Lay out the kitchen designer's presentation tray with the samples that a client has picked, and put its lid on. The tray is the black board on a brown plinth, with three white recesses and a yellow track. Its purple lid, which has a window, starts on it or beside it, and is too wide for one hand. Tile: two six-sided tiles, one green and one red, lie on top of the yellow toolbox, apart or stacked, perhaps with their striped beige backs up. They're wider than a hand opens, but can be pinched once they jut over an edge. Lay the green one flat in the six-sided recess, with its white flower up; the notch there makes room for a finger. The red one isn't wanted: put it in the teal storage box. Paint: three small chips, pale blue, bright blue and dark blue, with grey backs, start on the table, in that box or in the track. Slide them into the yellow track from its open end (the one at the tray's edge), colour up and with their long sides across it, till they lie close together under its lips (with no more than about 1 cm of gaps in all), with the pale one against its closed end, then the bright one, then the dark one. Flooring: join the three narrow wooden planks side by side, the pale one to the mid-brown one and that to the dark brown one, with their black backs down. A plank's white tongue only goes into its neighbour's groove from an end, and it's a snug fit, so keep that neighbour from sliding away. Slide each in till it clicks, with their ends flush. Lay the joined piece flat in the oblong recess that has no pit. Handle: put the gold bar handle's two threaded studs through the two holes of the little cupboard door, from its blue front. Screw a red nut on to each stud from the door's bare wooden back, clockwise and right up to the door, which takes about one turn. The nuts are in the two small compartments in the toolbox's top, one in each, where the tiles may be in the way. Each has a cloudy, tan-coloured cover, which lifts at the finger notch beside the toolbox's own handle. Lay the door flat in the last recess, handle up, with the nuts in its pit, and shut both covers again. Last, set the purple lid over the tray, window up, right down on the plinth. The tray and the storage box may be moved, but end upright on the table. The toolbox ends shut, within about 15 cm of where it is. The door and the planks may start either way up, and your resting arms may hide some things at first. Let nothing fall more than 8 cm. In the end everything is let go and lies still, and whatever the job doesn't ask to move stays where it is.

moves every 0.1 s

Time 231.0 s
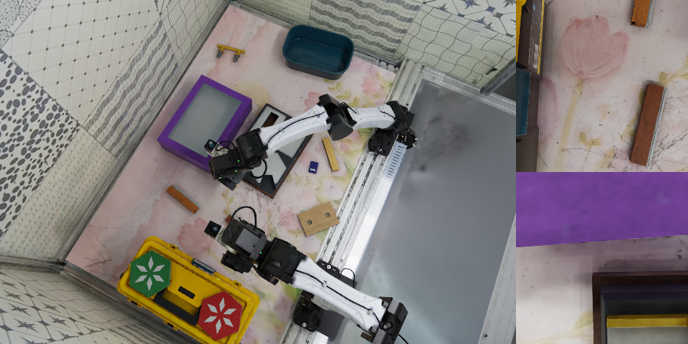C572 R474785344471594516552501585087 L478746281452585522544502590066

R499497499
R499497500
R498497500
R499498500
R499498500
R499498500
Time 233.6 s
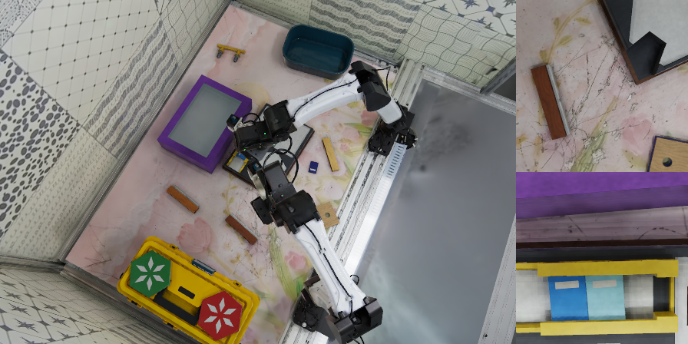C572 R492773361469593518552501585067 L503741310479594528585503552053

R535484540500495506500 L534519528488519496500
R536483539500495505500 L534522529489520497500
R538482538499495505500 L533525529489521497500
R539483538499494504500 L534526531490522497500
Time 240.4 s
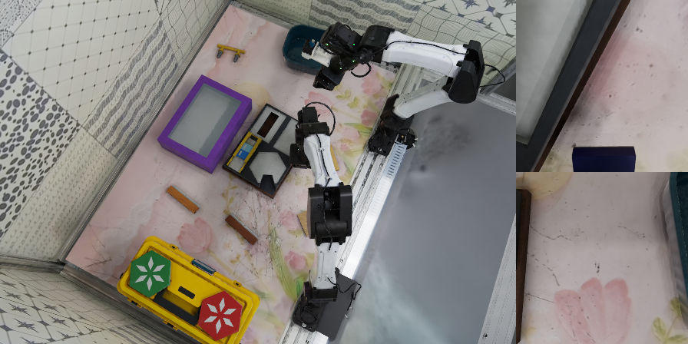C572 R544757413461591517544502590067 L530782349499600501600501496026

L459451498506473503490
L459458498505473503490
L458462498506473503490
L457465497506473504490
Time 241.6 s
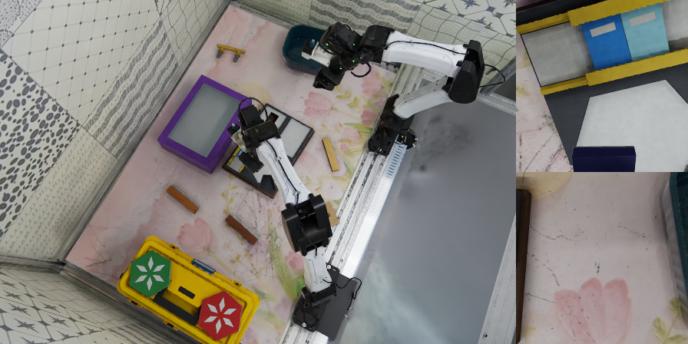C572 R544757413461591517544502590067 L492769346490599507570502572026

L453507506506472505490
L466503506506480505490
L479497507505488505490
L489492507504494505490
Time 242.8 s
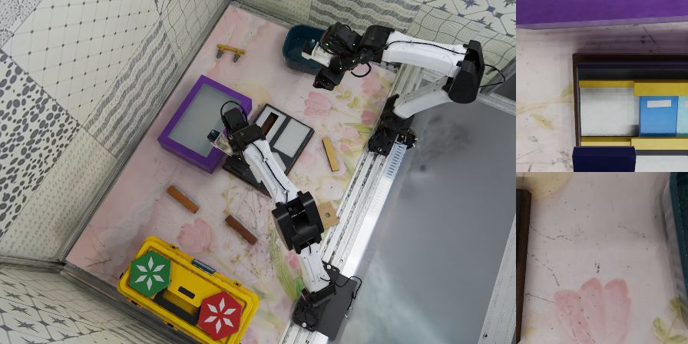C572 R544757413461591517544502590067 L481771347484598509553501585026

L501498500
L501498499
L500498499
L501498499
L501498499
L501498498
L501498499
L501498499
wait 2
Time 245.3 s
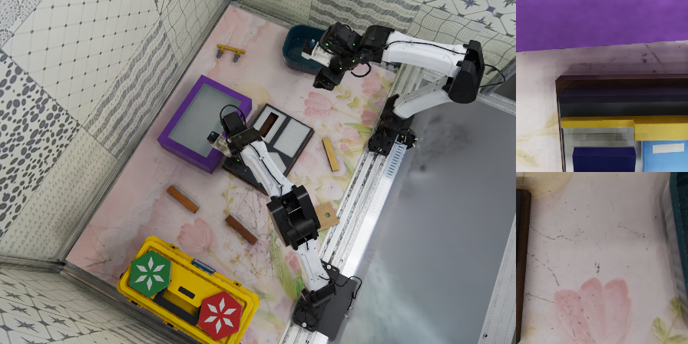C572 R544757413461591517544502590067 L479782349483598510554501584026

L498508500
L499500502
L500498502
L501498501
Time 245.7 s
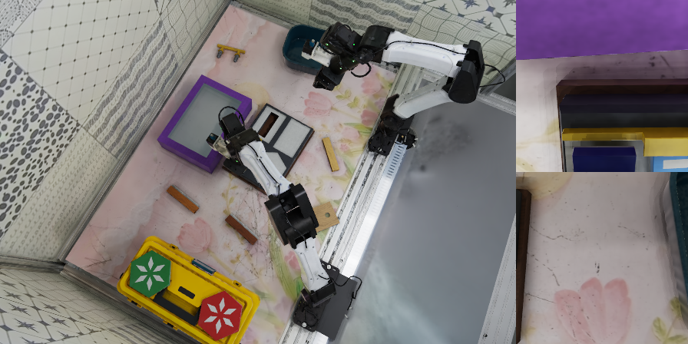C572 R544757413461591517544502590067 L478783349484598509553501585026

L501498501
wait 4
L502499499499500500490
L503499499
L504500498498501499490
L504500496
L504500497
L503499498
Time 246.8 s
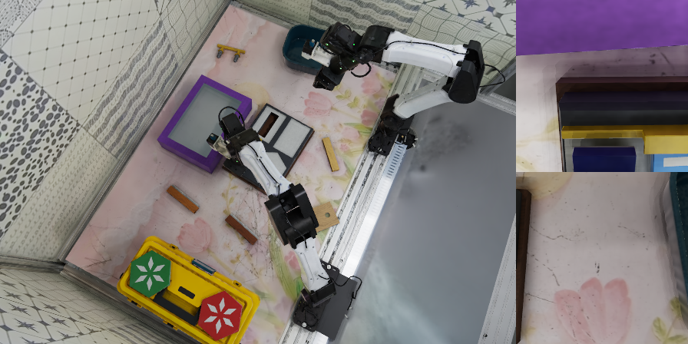C572 R544757413461591517544502590067 L479783349485598509554501584026

L503499498
L503499498
L503499498
L503499499
L502499500
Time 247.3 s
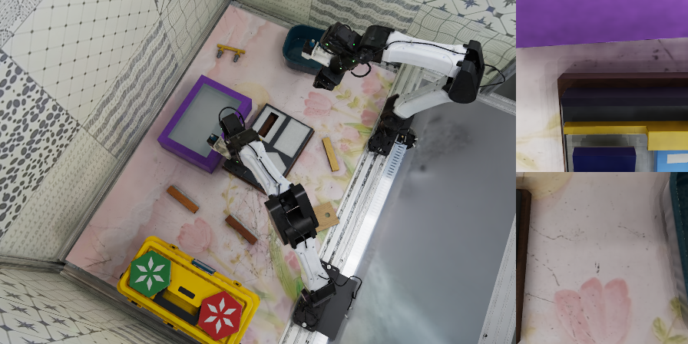C572 R544757413461591517544502590067 L479783348485599508554501584026

hold
hold
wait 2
L500499501500500500514
L500499501500500500510
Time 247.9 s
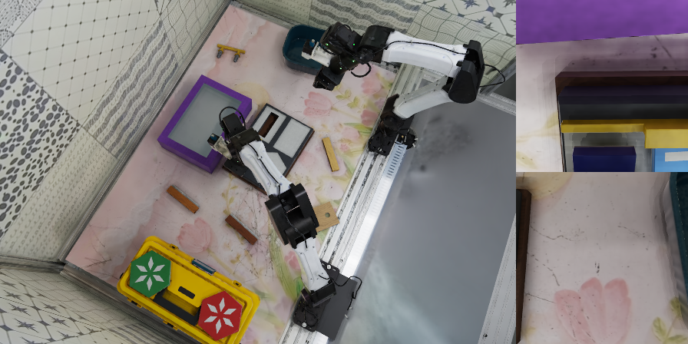C572 R544757413461591517544502590067 L479783348485599508554501584026

L500499501500500500508
L501500503
L500500503
L500500503
L499488504504500501500
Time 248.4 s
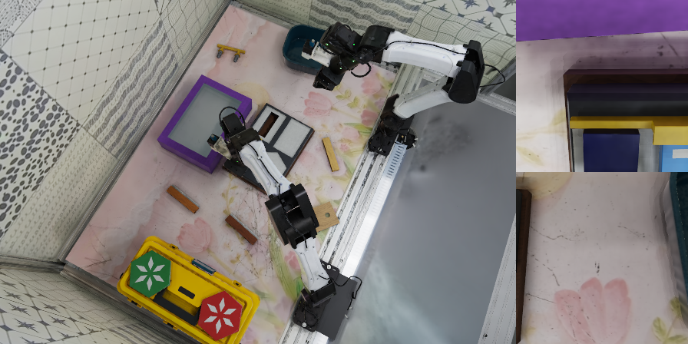C572 R544757413461591517544502590067 L479783348485599506554503584035

L498477505506500503500
L492475501507500503500
L485473497508499504500
L480480492507499504493
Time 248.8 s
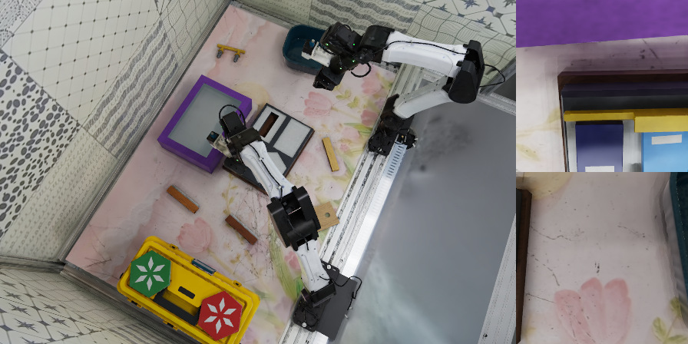C572 R544757413461591517544502590067 L479778349484598512554498584033

L477491485504499503493
L482502484500499501477
L489507487498500500480
L496509491497500500481
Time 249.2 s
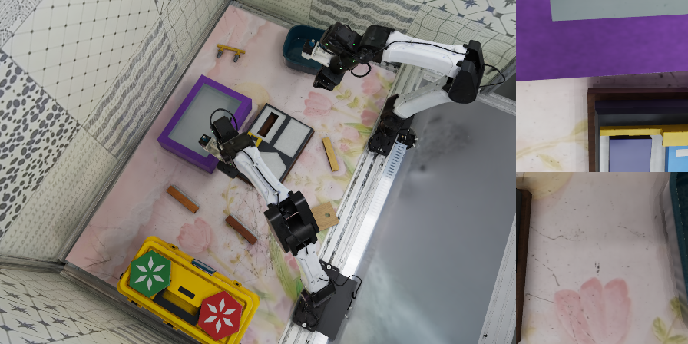C572 R544757413461591517544502590067 L474777347483597514553497585004

L499513492496500499491
L500520491495500498500
L500526490493500498500
L500525490493500498500
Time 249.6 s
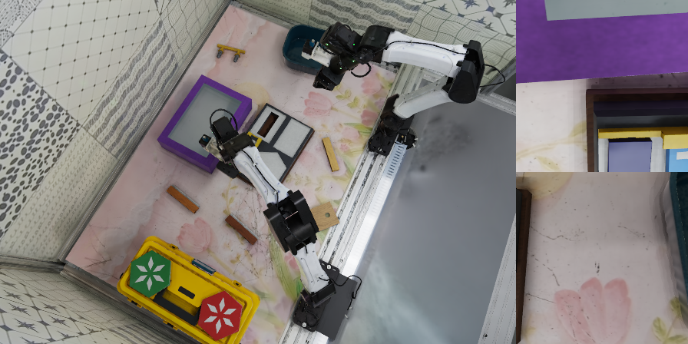C572 R544757413461591517544502590067 L474779347484598514553497585000

L500522490494500498500
L499516490495500499500
L499513491496500499500
L499512491496500499500
L499512491496500499500
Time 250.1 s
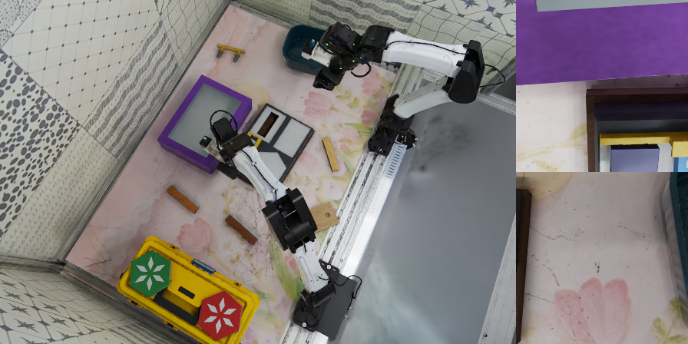C572 R544757413461591517544502590067 L474781346485598512554498584000

L499512491496499500500
L499509493497499500500
L498505496
L497500498
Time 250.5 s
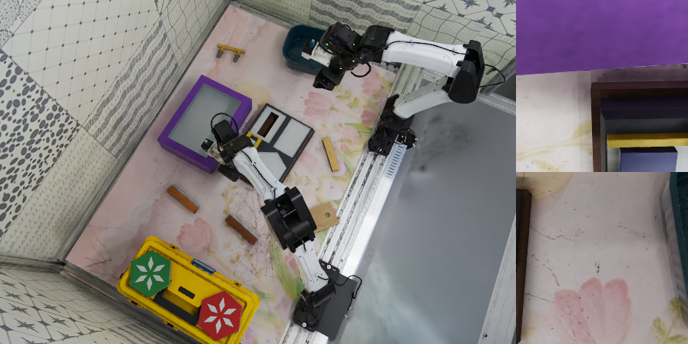C572 R544757413461591517544502590067 L475784345486599510554499584000

L497499499
L497499499
L498499499
hold
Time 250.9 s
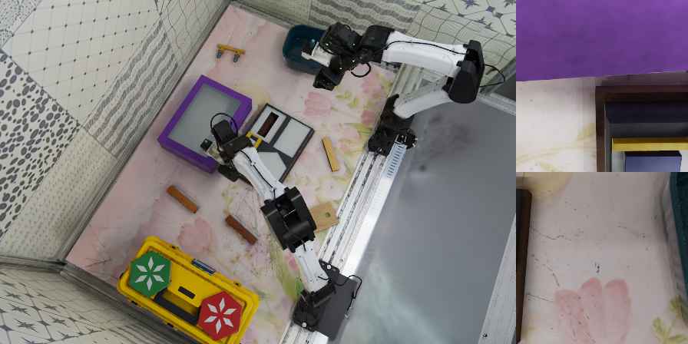C572 R544757413461591517544502590067 L474784345485598509554500584000

hold
L500499500500500500540
L500499500500500500540
L500499500500500500540
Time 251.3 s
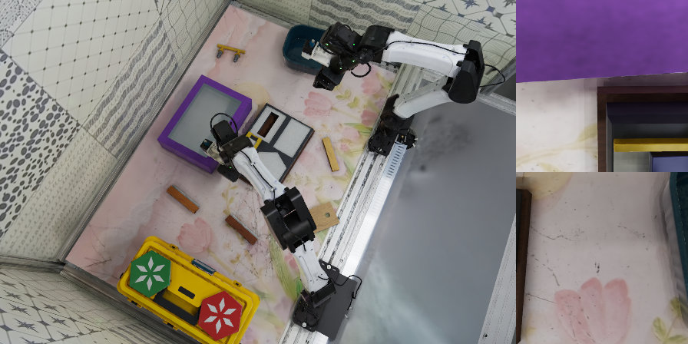C572 R544757413461591517544502590067 L474784345485598509554500584038

L501499500500500500540
L501499500500500500540
L501499500500500500522
L501499500500500500506
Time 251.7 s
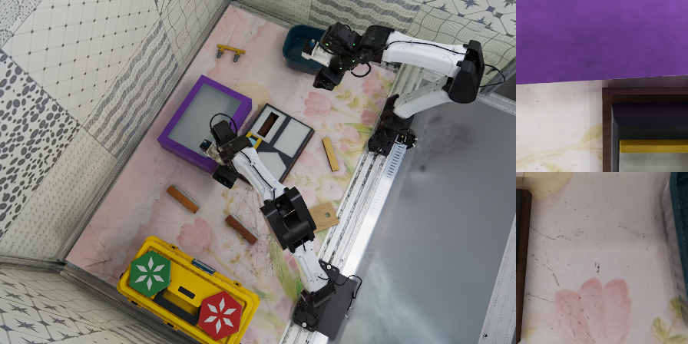C572 R544757413461591517544502590067 L474784344484598508553501585086

L502499502
L502499502
L501499502
L502499503501501499500
L503499505
L503499505
L503499505
L503499505
L503499505
L502499505
L502500504
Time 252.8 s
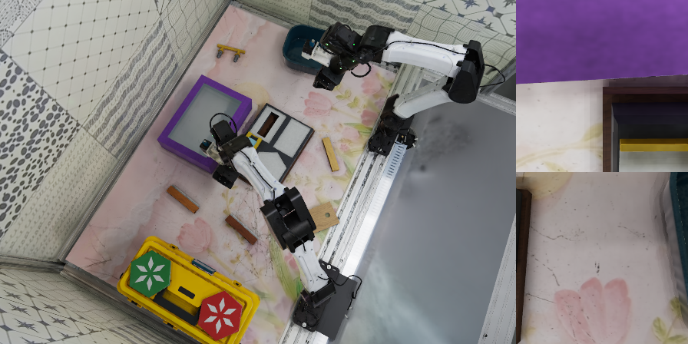C572 R544757413461591517544502590067 L474783344485598508553501585087

L502500504
L502500504
L501500504
L501500504
L501500504
L501499504
L501499503
L501499503
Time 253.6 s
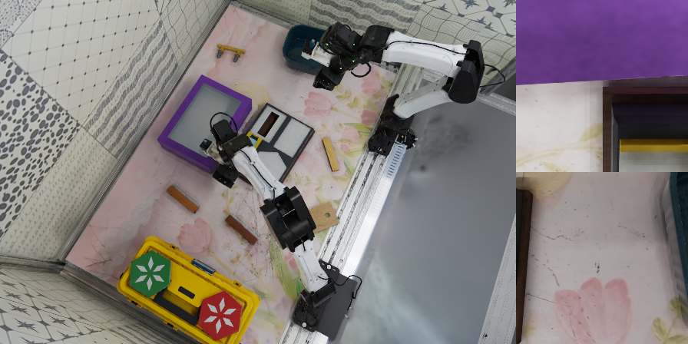C572 R544757413461591517544502590067 L474784345484598508554502584087

L501500502
hold
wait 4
R490499479494499502500 L500500500501500500487
R480498458488498504500 L500500500501500500487
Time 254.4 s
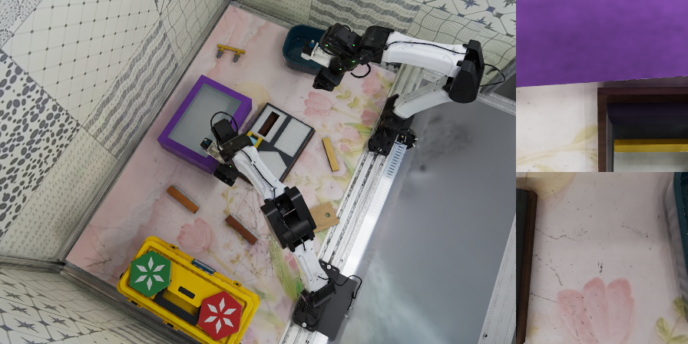C572 R542757410461591515542503590067 L474783346485598510554500584078

R472497441483498506494 L498488500503500502487
R469495437479499507494 L495476498504499504493
R466491438478502509494 L493468483503499506489
R462487439478502510500 L491460468502499507492
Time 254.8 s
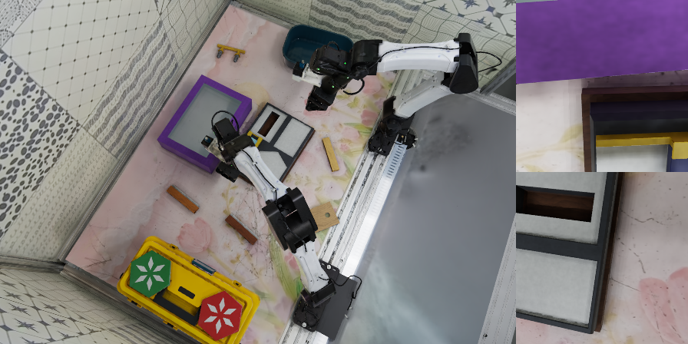C572 R535759390459591496537521591060 L476781347485598515555496584063

R460485438477502511495 L490459447499500508487
R459484437477502512500 L487462434496500508490
R458483437476502512495 L485468424493500507486
R458482435476502512500 L485472422491500507491
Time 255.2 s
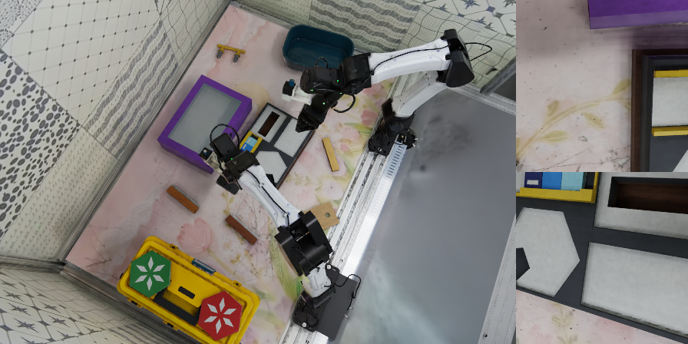C572 R527759370454586477534541585054 L475770331481597517555496583046

R457481435476502512495 L488474421489501507487
R456479434476501513500 L491475420488502506491
R455477434475501514495 L492475418488502506487
R454476434475501514500 L494475417487502505491
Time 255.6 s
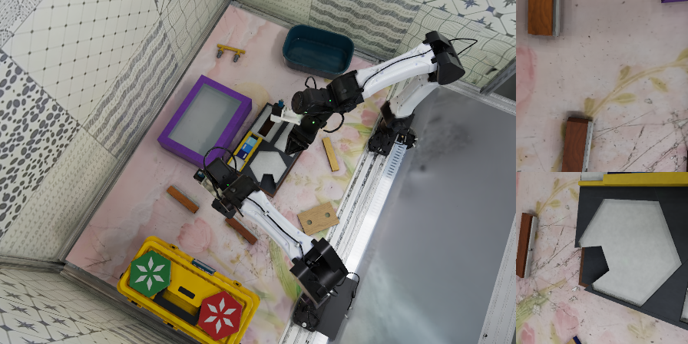C572 R518759350450577460531559575049 L472762312477596514555501583029

R454474433475500514495 L496476417486503504486
R454472432475500514500 L497476418486503504491
R454470431474500515495 L499478417485503502489
R454469431474499515500 L501479417485503501493
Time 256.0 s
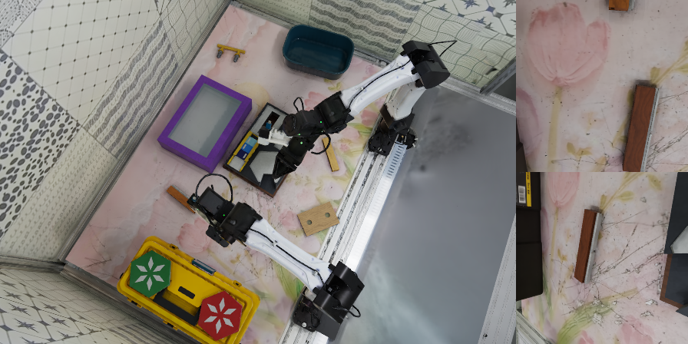C572 R508759330446564445526575561043 L469753291472596509555508583014

R455468431473499515495 L503479418485504501492
R455467431473499515500 L505479419485505500500
R457466431473499515495 L507478420485505499491
R458464431473498516500 L507477422486505498494
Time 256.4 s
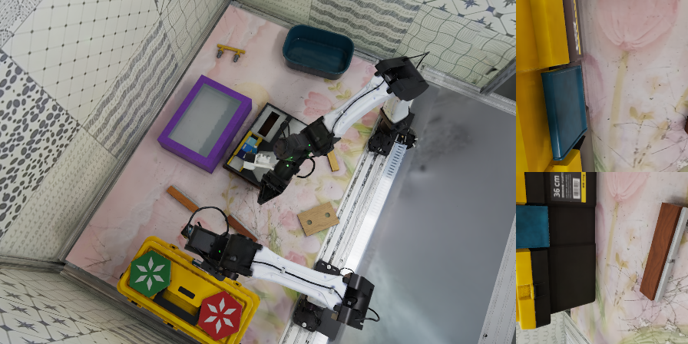C572 R497759310443547433520587544037 L468747269471596502555515582000

R460464432473498516495 L506474425487506498500
R461464433473498515500 L507471427487506499500
R463464433473498515495 L509471428488507498500
R465465434473498514500 L510472430488507497500
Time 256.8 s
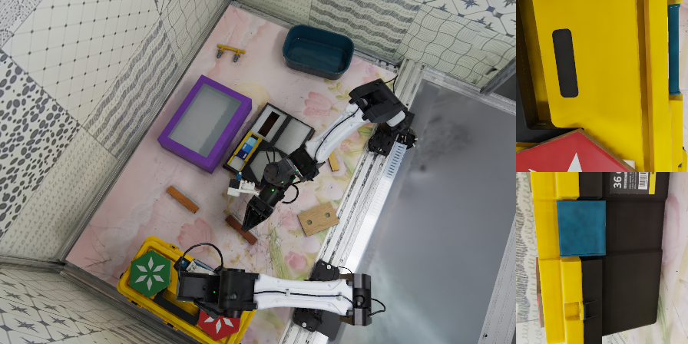C572 R486756289441526424511596524032 L466739247470595493554523581000

R466466435473498514495 L510473431489507496500
R467468437474498513500 L510477433489507494500
R478472459480499510500 L511487455492507493500
R489476480487500507500 L513495477495506493500
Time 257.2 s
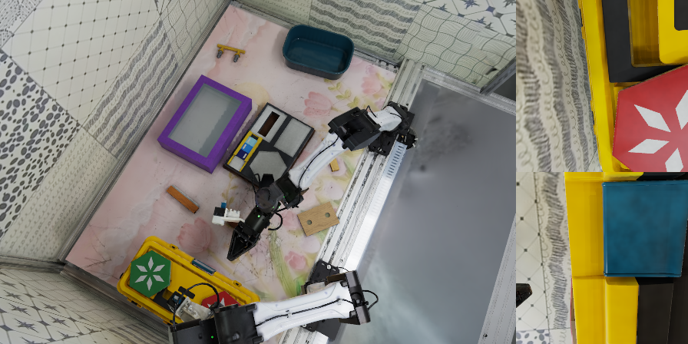C572 R478754271443506418504600505028 L465732228469594487556529578000

R496479496492502505500 L514500494497506494500
R495478500494502506500 L513500496498503495500
R495481500495502506500 L511499495497501496500
R496482499496501506500 L511499494497500496500
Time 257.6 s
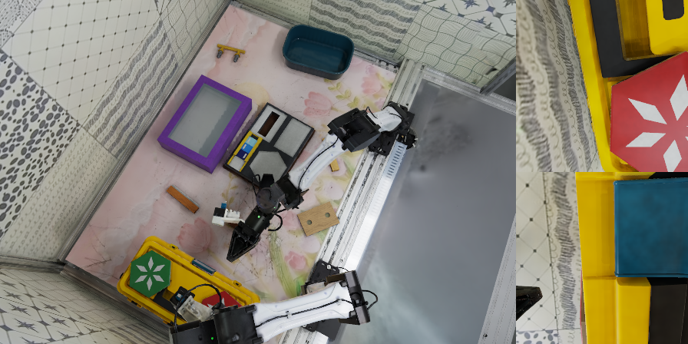C572 R477751270442503419502600502028 L466732228471595488560528575000

R496485499496501505500 L509499495498500497500
R497491499498501503500 L507498495498499498500
L504497495
R500505500 L502497496
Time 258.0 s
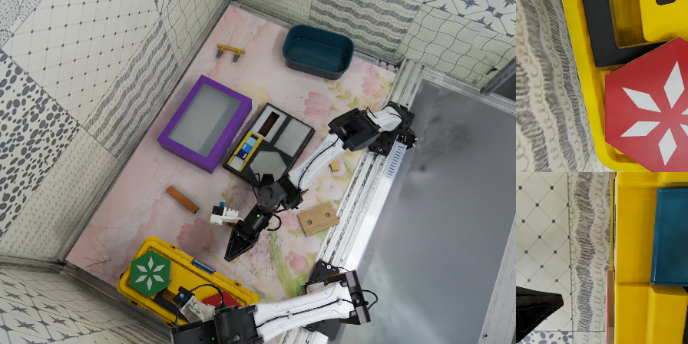C572 R476747270441497419498600498028 L468732228474596487561527574000

R500506500 L501498497
R501506499
R501506499
R501505499
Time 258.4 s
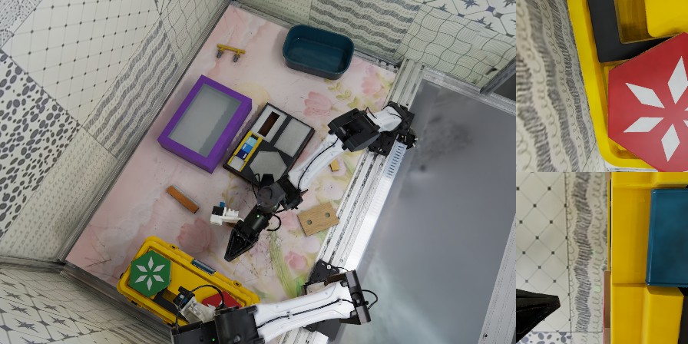C572 R476748270441498419498600498028 L469732227474595486561527575000

R501503500
R501502500
R501502500
R501502500
R501502500
R501502500
hold
R501502500
hold
R501502500
hold
L492515497499500502500
L485530493499500503500
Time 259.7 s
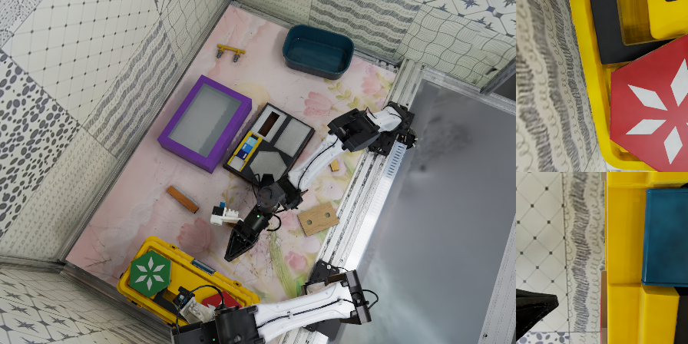C572 R476748270441498419499600499028 L468733227473595486560528575000

L480542491499500503500
L475544489499500504500
L477533492499501503500
L480526495500501500500
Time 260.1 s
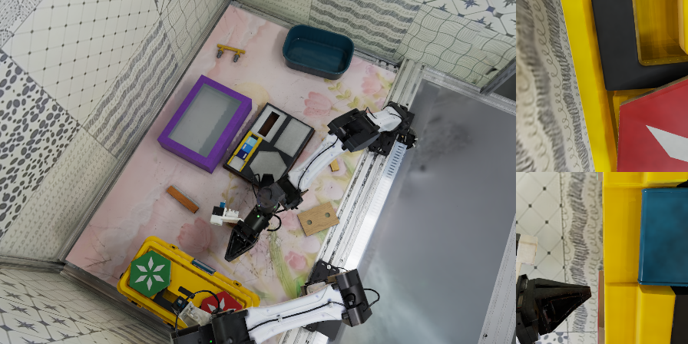C572 R476749270441499419499600499028 L464745224472595485559529575000

L486517497
L492514499
L496510500
L498509501
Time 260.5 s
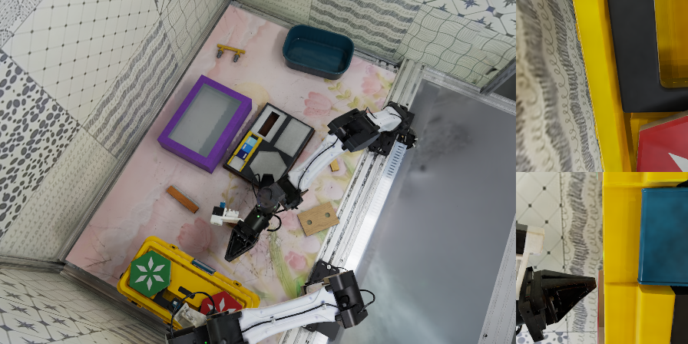C572 R476749270441499419499600499028 L462746224471594485559530575000

L499510501501501497500
L499510501501501497500
L500509501501501497500
L500507502
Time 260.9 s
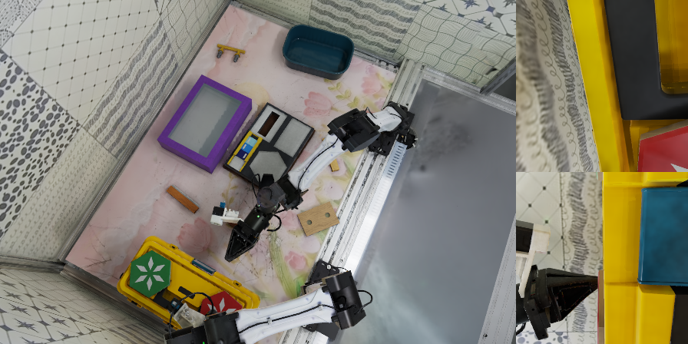C572 R476749270441499419499600499028 L461748224473595485560529575000

L501503501
hold
hold
R499499498 L504501507
R498499497 L508501512
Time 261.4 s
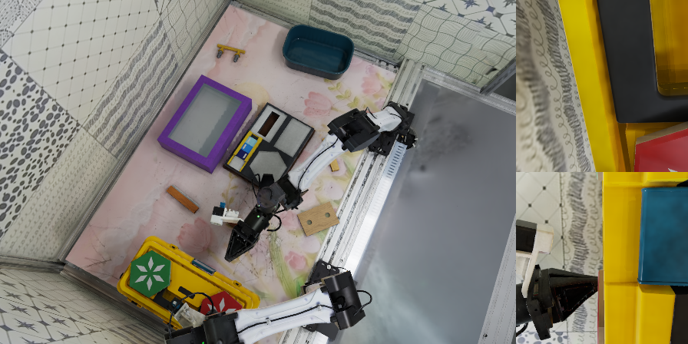C572 R476749270441499419499600499028 L462749224474595486560528575000

R498499496 L513500516
R497498495 L516498518
R496498494 L518497518
R494497494 L518496517
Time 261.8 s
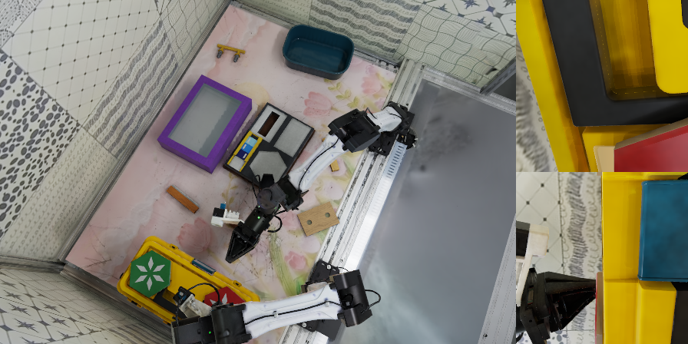C572 R477748269441499419499600499028 L464749229472595487561528574000

R493498494 L519497517
R493502494 L520497516
R494505496 L520497516499497499500
R495506497 L520497515499497499500
